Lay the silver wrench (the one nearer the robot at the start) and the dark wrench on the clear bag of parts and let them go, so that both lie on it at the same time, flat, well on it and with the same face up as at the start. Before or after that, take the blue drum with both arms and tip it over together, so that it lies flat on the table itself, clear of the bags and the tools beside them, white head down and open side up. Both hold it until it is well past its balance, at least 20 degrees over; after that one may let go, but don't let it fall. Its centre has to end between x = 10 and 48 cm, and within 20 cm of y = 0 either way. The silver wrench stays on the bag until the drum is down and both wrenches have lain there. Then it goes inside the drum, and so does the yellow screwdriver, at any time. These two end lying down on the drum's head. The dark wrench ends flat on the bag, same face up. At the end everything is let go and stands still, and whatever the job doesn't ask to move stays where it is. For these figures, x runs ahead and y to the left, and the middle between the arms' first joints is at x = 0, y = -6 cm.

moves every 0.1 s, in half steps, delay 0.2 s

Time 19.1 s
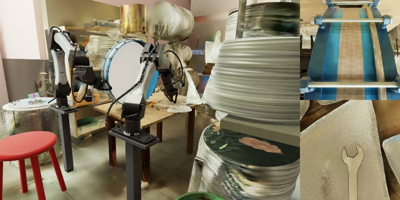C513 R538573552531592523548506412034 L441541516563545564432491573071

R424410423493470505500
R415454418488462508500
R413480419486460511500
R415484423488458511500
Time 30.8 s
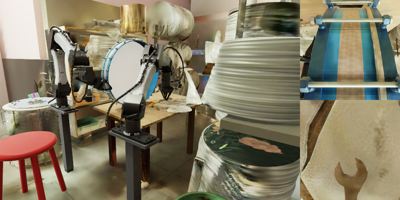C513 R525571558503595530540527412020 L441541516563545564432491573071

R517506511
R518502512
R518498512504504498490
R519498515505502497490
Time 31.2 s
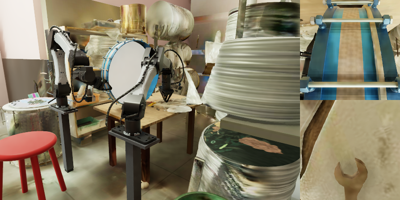C513 R526575559503596529539525412020 L441541516563545564432491573071

R520498516505502497490
R518498512
R518496510
R516496505
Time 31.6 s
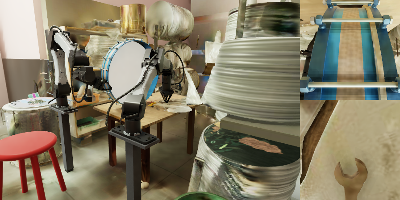C513 R526575561503595530539526412020 L441541516563545564432491573071

R516496505
R516496505
R516496505
R516496505
R516496505
R516496505
R515496504
R512496502
R507498501
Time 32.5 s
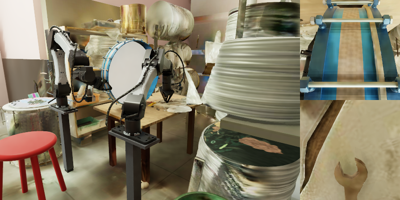C513 R528575561503595531539527412020 L441541516563545564432491573071

R504498501
hold
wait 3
R501484498500502500539
R501470496500502500539
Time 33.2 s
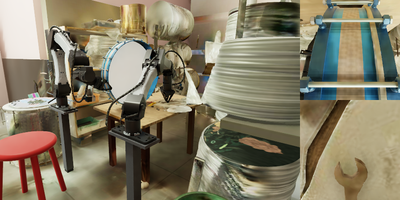C513 R528575562504595531539527412020 L441541516563545564432491573071

R496446486500500500531
R490428471
R476396450
R465356435
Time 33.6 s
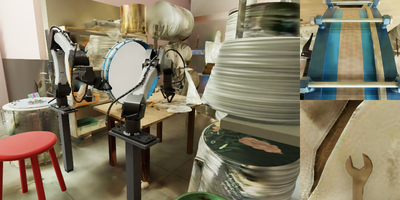C513 R528573560503595530538526411057 L441541516563545564432491573071

R469362449
R460376447520496498500
R453408444530490498500
R433422427538484500500
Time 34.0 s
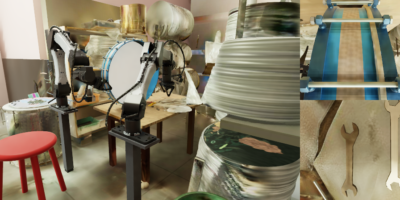C513 R526556555505594534539529413057 L441541516563545564432491573071

R429396445555480499500
R428376459568478496500
R424370464573476495500
R419378460572474494500
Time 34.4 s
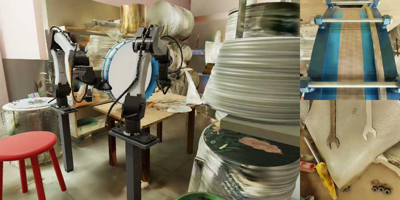C513 R516550539501589545542540419057 L441541516563545564432491573071

R414386456571472496500
R410388452568472496500
R408388448568472496500
R405390446567472497500
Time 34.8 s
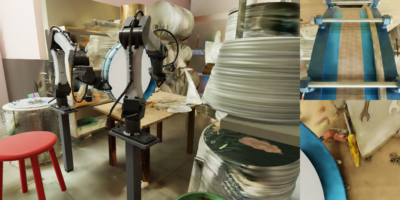C513 R505537528497573569548561437057 L441541516563545564432491573071

R402392443567472497500
R407404450561474498500
R411414454557476500500
R428428465547480499500
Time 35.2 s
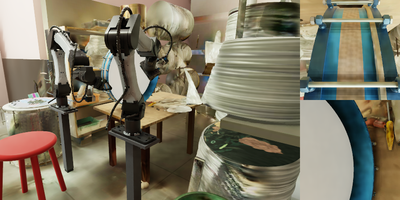C513 R492524519490550586555575463057 L441541516563545564432491573071

R431436467548480501500
R430438466553478502500
R422440463558476501500
R419432463562476499500
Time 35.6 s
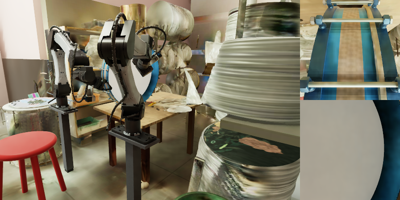C513 R483517513483532593557580483057 L441541516563545564432491573071

R418424464565476499500
R421422464567478500500
R427422464568480501500
R434424464568482501500
